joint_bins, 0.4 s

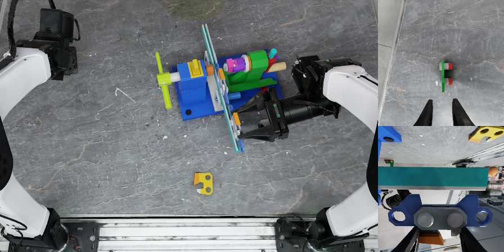R joints 7 101 58 -66 -75 69, 232 -114 148, -20 95 -25, -98 -21 0, 51. L joints -5 106 68 -28 -29 -8, 425 346 72, 40 44 -80, 23 -90 -37, 26. Camera 3 6 815, 32 -1 -95, -1 -100 1

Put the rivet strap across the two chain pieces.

127 130 126 128 128 124 125 128 128 128 128 128 128 68
